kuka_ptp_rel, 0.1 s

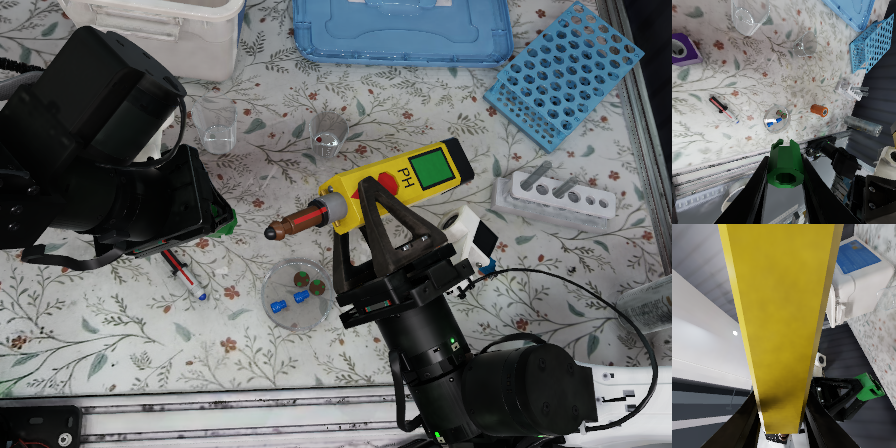R joints 84 60 13 71 56 91, 167 -69 284, 88 42 20, 0 42 -91, 35. L joints -48 73 67 -55 10 -61, 184 58 202, 19 -48 -86, 14 -85 51, 31. Camera -1 3 694, 34 -12 -93, -4 -99 11

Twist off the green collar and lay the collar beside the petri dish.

R: PTP_REL {A1 -0.03, A2 -0.18, A3 0.03, A4 -0.26, A5 -0.07, A6 0.08}
R: GRIP(0.0)
L: PTP_REL {A1 -0.02, A2 2.56, A3 0.64, A4 -0.08, A5 -0.46, A6 0.31}
L: GRIP(0.0)
